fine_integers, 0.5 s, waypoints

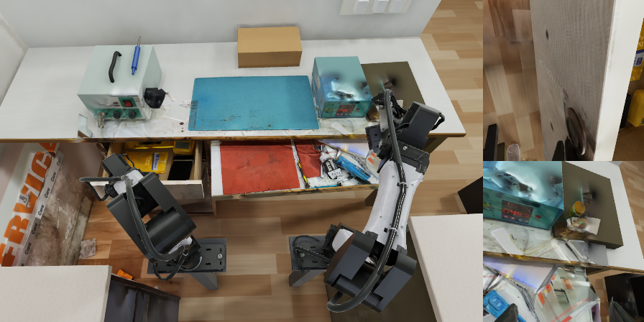R 288 -347 225, 76 -27 -59, -1 -92 40, 68. L 215 340 15, 39 4 -92, 92 -2 39, 0. Camera -162 43 871, 48 1 -87, -2 -100 -2
28829,-34689,22469,25015,2300,11539,6783,21514,33968,1528,20265,20032,4532,0

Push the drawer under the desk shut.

28829,-34665,22528,25008,2232,11553,6838,30494,32798,1528,18548,18865,5785,0
